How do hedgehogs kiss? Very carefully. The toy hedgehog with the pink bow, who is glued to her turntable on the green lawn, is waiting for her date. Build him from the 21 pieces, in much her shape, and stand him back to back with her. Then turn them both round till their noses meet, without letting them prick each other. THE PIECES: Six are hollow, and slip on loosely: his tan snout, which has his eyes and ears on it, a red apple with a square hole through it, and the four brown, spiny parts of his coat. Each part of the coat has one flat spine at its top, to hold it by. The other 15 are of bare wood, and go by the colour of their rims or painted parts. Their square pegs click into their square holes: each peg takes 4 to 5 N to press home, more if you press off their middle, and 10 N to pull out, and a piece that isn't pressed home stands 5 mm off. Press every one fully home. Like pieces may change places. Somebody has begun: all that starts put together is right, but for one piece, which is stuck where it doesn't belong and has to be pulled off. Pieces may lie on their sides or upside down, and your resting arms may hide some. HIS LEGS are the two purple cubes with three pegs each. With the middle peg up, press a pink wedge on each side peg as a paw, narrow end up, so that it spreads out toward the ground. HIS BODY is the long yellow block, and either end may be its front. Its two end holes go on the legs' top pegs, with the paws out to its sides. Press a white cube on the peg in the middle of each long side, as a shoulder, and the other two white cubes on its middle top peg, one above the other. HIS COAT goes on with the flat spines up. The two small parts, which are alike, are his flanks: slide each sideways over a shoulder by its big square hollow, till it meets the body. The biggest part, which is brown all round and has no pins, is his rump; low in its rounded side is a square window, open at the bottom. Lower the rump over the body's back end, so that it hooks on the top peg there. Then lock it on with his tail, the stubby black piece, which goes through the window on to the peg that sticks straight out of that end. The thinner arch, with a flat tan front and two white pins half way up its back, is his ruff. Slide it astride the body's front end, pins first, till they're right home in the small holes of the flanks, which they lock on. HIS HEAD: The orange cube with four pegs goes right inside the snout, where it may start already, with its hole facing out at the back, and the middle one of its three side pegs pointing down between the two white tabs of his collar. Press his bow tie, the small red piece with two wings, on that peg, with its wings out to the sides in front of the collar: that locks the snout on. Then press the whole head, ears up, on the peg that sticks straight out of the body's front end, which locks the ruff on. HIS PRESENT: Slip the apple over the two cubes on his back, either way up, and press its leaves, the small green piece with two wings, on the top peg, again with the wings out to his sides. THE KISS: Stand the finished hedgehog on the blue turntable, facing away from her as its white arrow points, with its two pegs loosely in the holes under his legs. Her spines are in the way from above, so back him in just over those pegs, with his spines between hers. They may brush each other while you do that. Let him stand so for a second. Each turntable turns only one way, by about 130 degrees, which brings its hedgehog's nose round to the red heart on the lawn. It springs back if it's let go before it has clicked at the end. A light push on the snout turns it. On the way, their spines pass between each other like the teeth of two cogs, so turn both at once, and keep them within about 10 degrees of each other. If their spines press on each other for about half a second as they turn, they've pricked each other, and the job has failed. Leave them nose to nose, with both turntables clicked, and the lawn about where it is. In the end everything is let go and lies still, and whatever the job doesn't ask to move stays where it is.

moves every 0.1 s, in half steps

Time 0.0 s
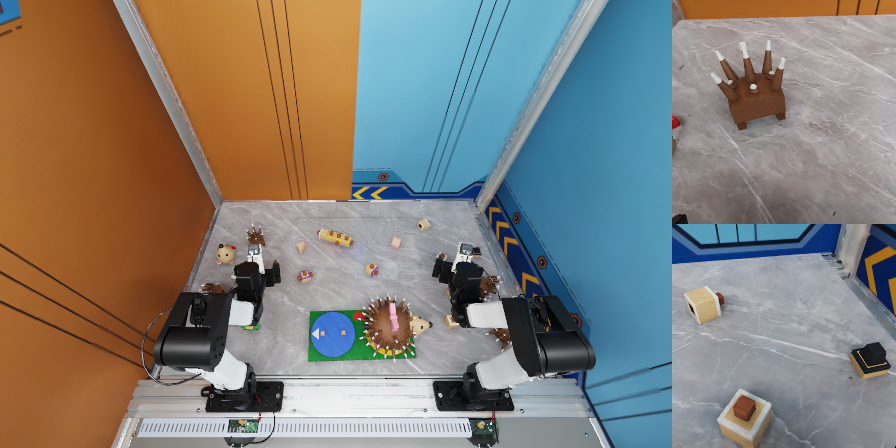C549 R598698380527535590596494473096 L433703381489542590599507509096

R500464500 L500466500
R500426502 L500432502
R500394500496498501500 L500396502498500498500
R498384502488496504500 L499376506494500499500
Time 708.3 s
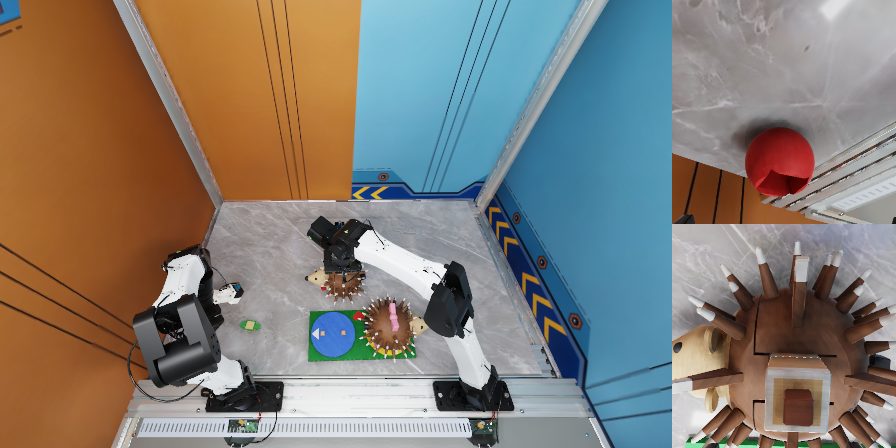C549 R501686366497595532600501507055 L401698323476592469567493426090

R507492509 L456494474492494531500
R505492507 L465498477493496525500
R505492507 L471502478495498521500
R505492507 L473502479494498519500
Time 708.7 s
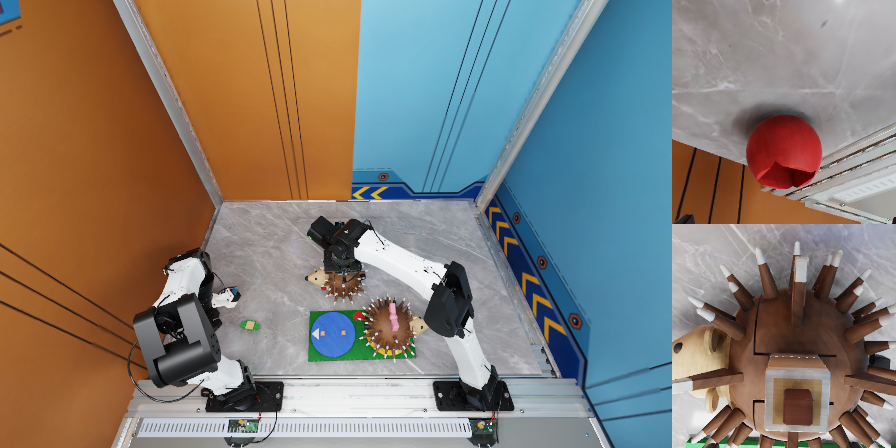C549 R501686366497595532600501507055 L398700321471590467569495427090

R505492507 L473502481494498517500
R505492507 L473502481496498517500
R505492507 L476498483496500515500
R505494507 L480496485494500513500
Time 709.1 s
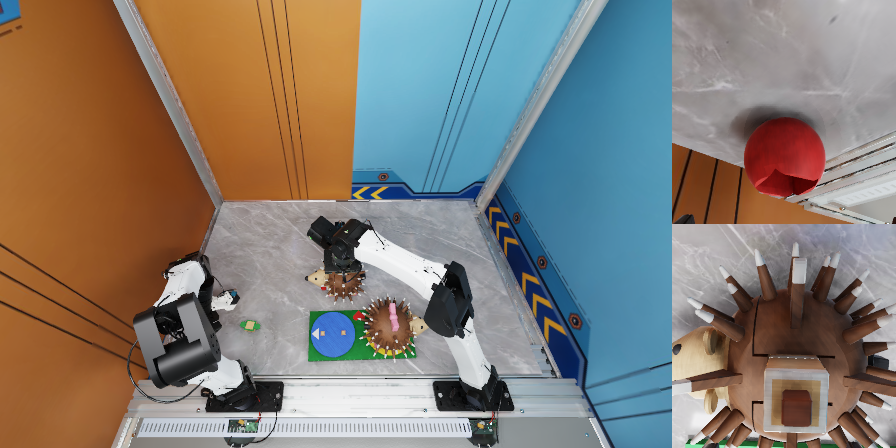C549 R501686366497595533600501507055 L397702320470589467570497428090

R503494506 L480490489494502513500
R501494504 L482488488494502513500
R501494504 L482488486494502513500
R501494504 L484488486494502513500
R500494502 L484488486493502511500
R500494502 L484488486493502511500
R500494502 L484488484493502511500
R500494502 L484488486493502511500
R500494502 L486488486493502511500
R500496502 L486488486493502511500
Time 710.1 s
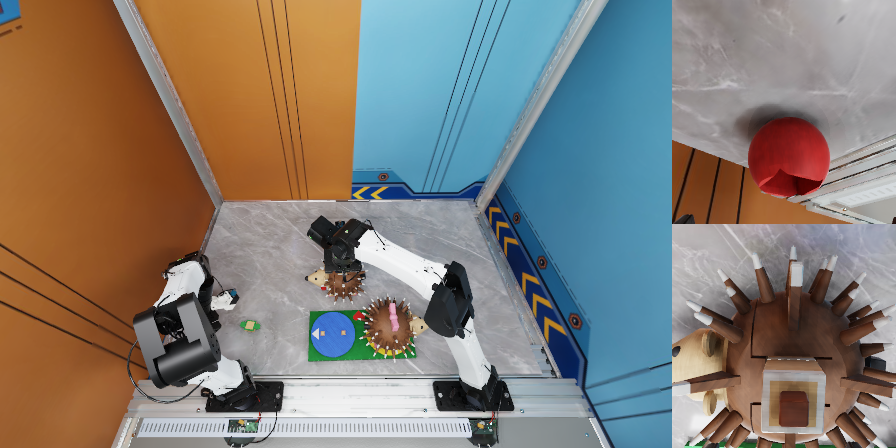C549 R502686366498594533600500506055 L397702320469589467570498428090

R500496502 L486488484493502511500
L486488484493502511500
L486488486493502511500
L486488486493502511500
L486488486493502511500
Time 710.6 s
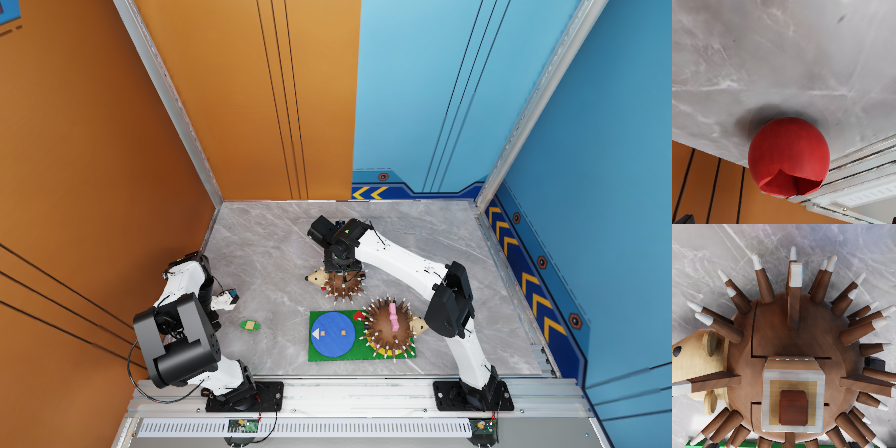C549 R502685366497594533600500506055 L397702320469589467570498428090

L486488486493502511500
L486488484493502511500
L488490485493502509500
L490492489495500507500
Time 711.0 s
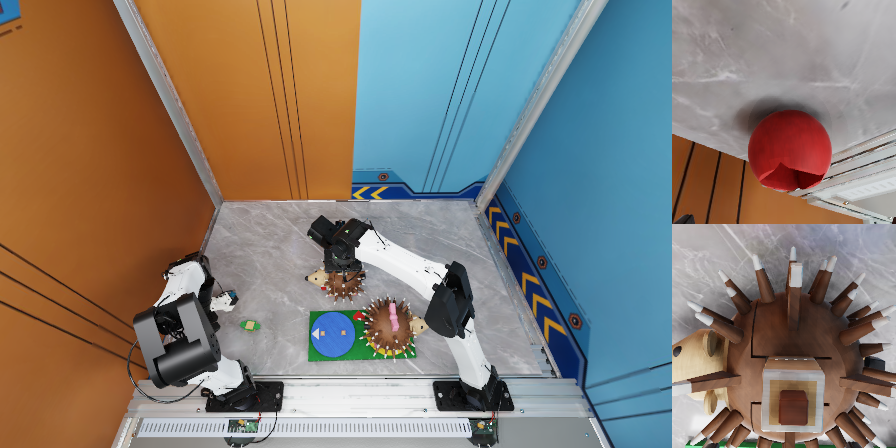C549 R502685366497594533600501506055 L396702320467588466569498428090

L493492491497500506500
L493492491497500506500
L493492493
L495492493
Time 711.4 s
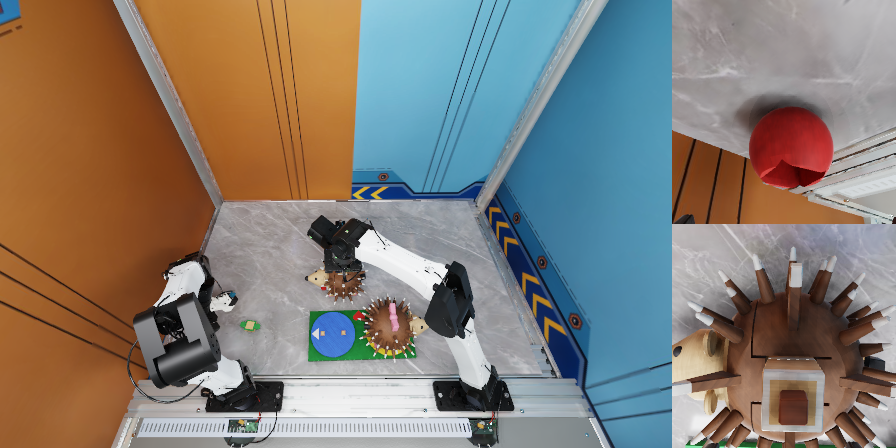C549 R502685366497594533600501506055 L395701320466587465569499428090

L495494493
L495494493
L485518482499502504500
L476540473499506504500
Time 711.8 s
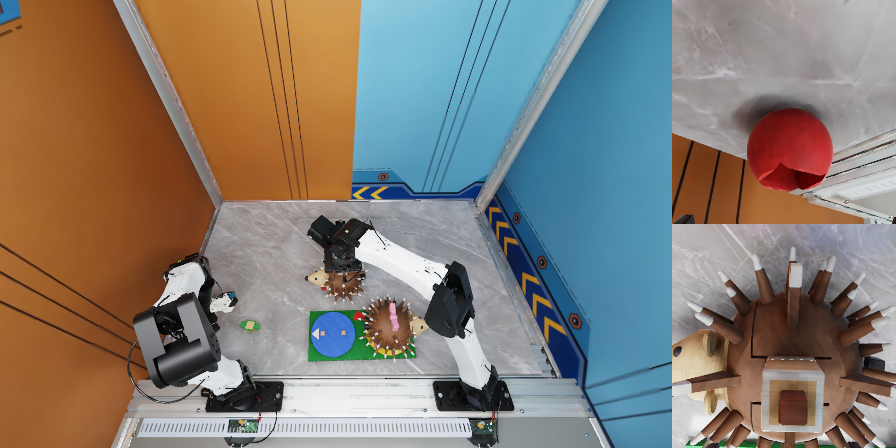C549 R502685366497594534600501506055 L395702319466587465569499428090

L472542473499506504500
L470536486501508506500
L468528500505508509500
L471528498503506508500
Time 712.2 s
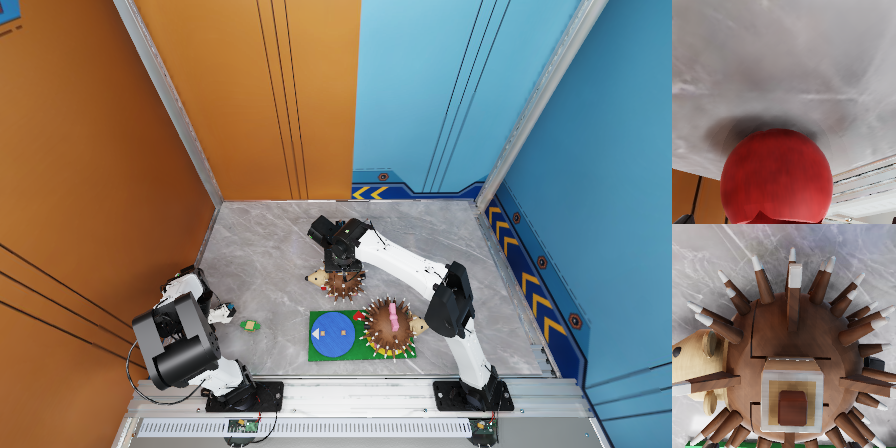C549 R502685366497594534600501506055 L392710314466587465569497428090

L473524496501504506500
L475520497501504506500
L481518494499504504500
L483516494499504504500
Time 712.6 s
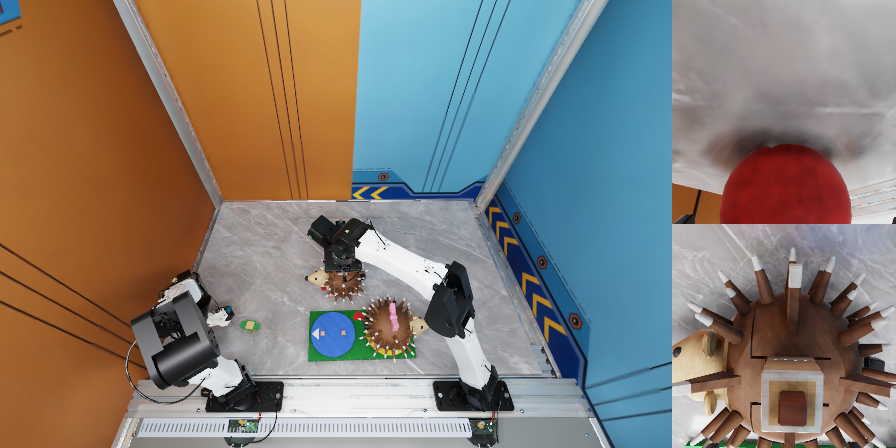C549 R502685366497594534600501506055 L390714313465587466568499427090

L485516494
L485516492
L487514492
L487508496
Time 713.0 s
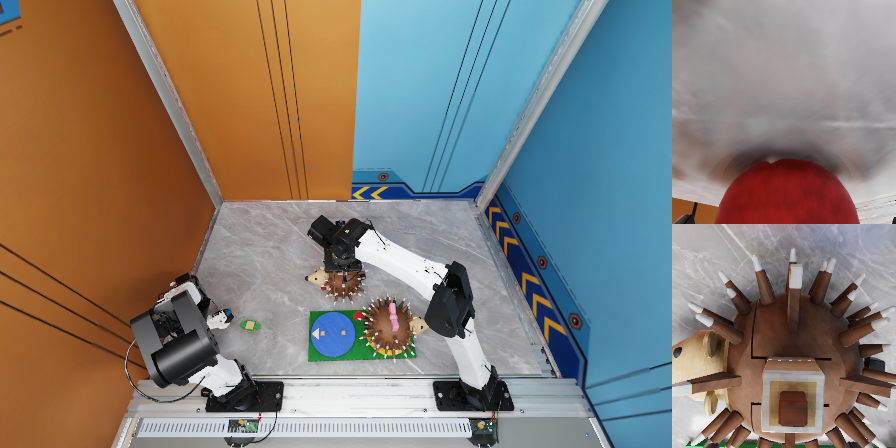C549 R502685366497594534600501506055 L389716312465588467568499427090

L490504497
L492502497
L493500495
L493500495
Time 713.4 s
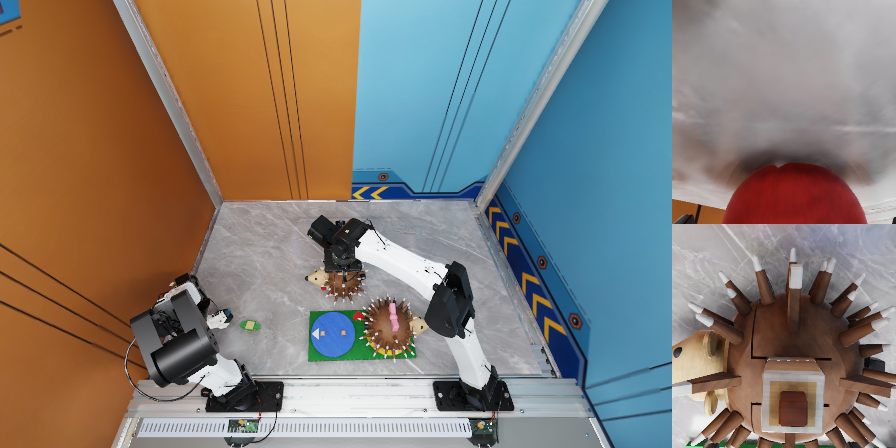C549 R502685366497594534600501506055 L389716313464588467568500426090

L495500493
L495500493
L495500493494500503500
L495500493494500503500
L495500493
L495500493
L495498495
L495498495
